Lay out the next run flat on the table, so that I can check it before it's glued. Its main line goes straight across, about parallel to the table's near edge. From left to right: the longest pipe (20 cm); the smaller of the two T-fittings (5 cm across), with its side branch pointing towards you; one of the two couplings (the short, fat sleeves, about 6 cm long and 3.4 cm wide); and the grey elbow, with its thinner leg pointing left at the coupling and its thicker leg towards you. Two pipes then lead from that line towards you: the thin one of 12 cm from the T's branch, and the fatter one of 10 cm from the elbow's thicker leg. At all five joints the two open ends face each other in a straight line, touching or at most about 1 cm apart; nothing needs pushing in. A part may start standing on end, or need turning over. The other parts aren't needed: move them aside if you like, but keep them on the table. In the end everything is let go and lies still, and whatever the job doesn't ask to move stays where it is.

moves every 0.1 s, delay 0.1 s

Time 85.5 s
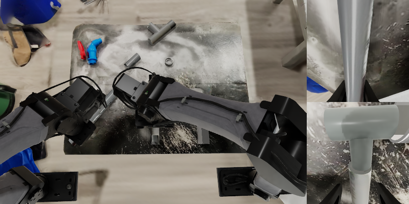C575 R504674282500600495600500500057 L451676275501600503581501442025

R506432507502500503500 L506470533499544502490
R514424512502499502500 L504473541498557504490
R524427530504498502535 L507483551500563504490
R535434545506498502535 L511490557503565503490
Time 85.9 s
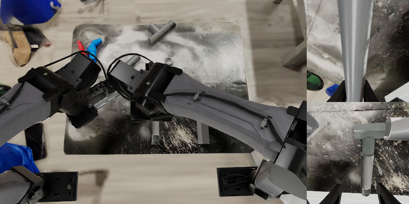C575 R501659286495600499600505500065 L455668288503600505555502416025

R538459563507498503519 L509503547502551503490
R533479573508496505500 L507510538501537502490
R528498566507494505500 L503518518499522502490
R521511559506493506500 L501522506498513501490
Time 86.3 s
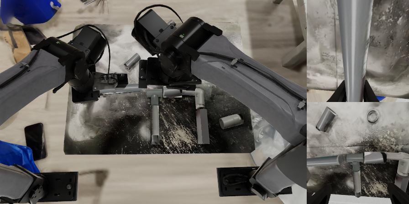C575 R512648306491599505599510496091 L458671302502600502512502401025

R509515541505492506500 L509512506501507500490
R502513528505493506500 L515503509503503498490
R498507515503494505500 L514499508503501498490
R496503509502495504500 L511496507503501498490
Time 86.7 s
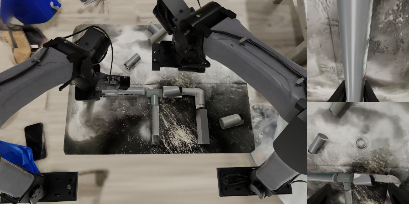C575 R517653318489599509599511499091 L459675303502600501505501400025

R497501507501496504500 L508495506
R498500506501497503500 L507495506
R499500505502499501500 L501499501500501500490
R500500505503501499500 L496503497498501501490
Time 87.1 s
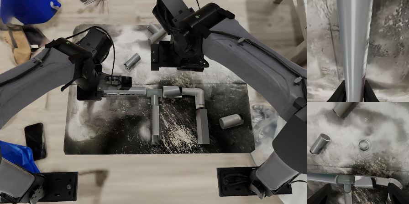C575 R516654318488599509599512501091 L460676304503600502505502400025

R500500505 L496503497
R501500506 L497503497
R501500505 L498503496
R500500505 L498503496
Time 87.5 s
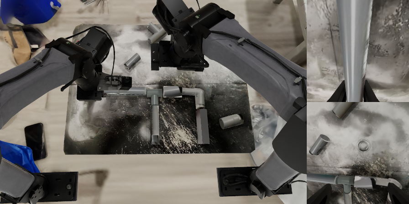C575 R517654319488599510599512501091 L460676304503600502504502400025

R500500505 L498503496
R500500505 L498503496
R500500505 L498503497
R500500504 L498503497
R500500505 L498502497
R500500504 L498501497
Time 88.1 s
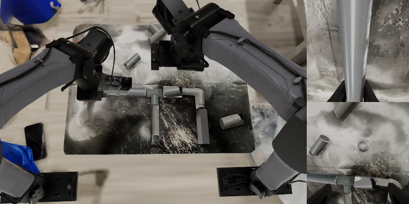C575 R517654319488599510599512501091 L460676304502600501503501400025

R500500503 L498501497
R501500503 L498501497
R501500503 L499501497
R501500502 L499501498
R501500502 L499500498
R501500502 L499500498
R501500502 L499500498
R501500502 L499500498
R501500502 L499500498
L499500498
L499500498
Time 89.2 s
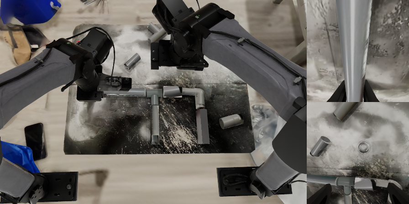C575 R516654319488599511599512501091 L459676303502600501503501400025

L499500498
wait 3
L499503498
L498505497498500501490
L499504498498500501532
L500503499499500501532
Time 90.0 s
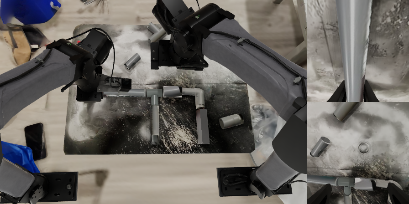C575 R516654320488599511599512501091 L459677303502600500503500400027

L500501500499500500527
hold
hold
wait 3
L502487503502500499500
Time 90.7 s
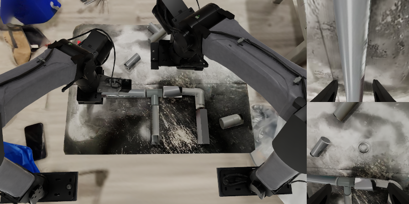C575 R516654320488599511599512501091 L459678303501600499503499400056

L503474506504500498500
L503460505504500498500
L503448506505500497500
L494434507507499499500
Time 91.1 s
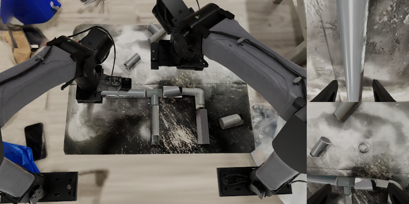C575 R516654320488599511599512501091 L459674303501600499503499400056

L485427506509498502500
L471430511511496502536
L461437515512494501536
L455461521513493498519
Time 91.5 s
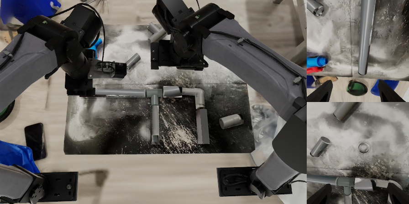C575 R516654320488599511599512501091 L456656307503600506506506400082

L457480526515493495500
L467495526515495495500
L476503527516497496500
L491503526514500496500
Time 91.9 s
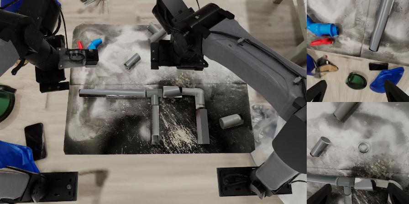C575 R516654320488599511599512501091 L440652311503599512517511402091

L499501523513501496500
L505495519511502496500
L505494515510501497500
L505496513507501497500
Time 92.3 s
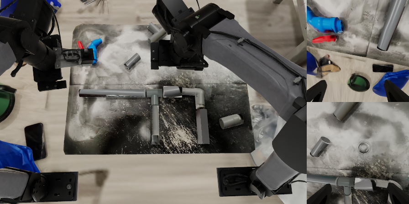C575 R516654320488599511599512501091 L438655314503599516517515403091

L505501512505500498500
L504500511505500498500
L504500511505500498500
L504499511505500498500
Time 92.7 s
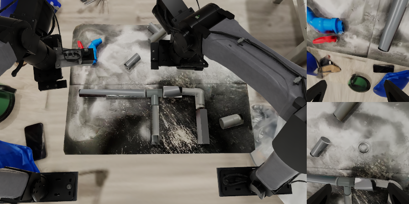C575 R516654320488599511599512501091 L438656315504599516517515403091

L504498511506500498500
L504498511506500498500
L504498511506500498500
L504498510505500498500
L504498510505500498500
L504498509505500498500
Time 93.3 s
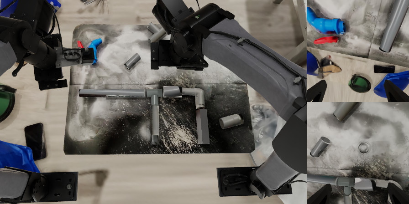C575 R516654320488599511599512501091 L438656315504598517517516403091

L504498508504500498500
L503499507504500498500
L503498507504500498500
L503498507504500498500
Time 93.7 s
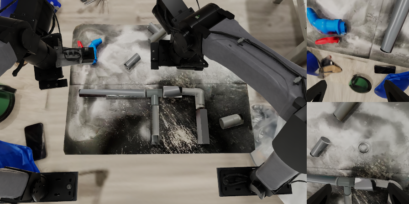C575 R516654320488599511599512501091 L438656316504598518517517403091

L503498507504500498500
L503498507504500498500
L503498506504500498500
L503498506504500498500
L503497507503500498500
L503496507504500498500
L503496507504500498500
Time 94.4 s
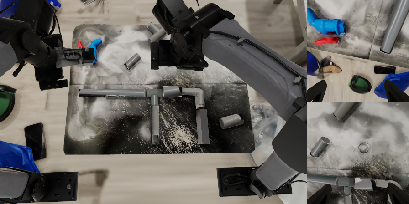C575 R516654320488599511599512501091 L438656316504598518517517403091

L503496507504500499500
L503496507504500499500
L503496507504500499500
L503496507504500499500
L503496507504500498500
L502496507504500499500
L502497506503500499500
L502497504
L502497504
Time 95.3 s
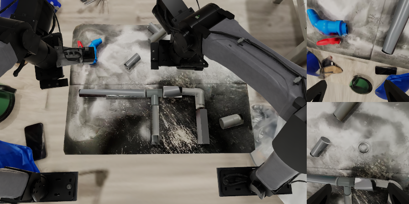C575 R516654320488599511599512501091 L439656316505598519517518403091

L502497504
L502497504
L502497504
L502497504
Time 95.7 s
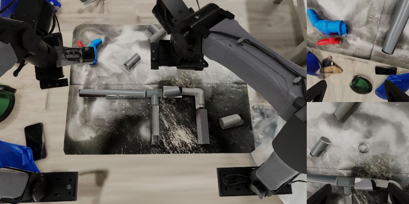C575 R516654320488599511599512501091 L439656316505598519517518403091

L502497503
L501497503
L501497503
L501497503
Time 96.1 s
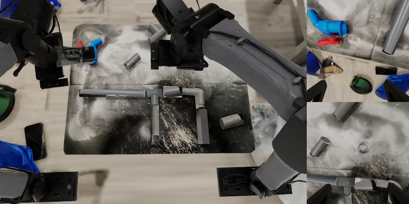C575 R516654320488599511599512501091 L439656317505598519517518403091

L502497503
L502497503
L502497503
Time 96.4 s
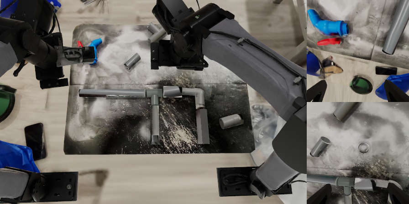C575 R516654320488599511599512501091 L439656317505598519517518403091

done
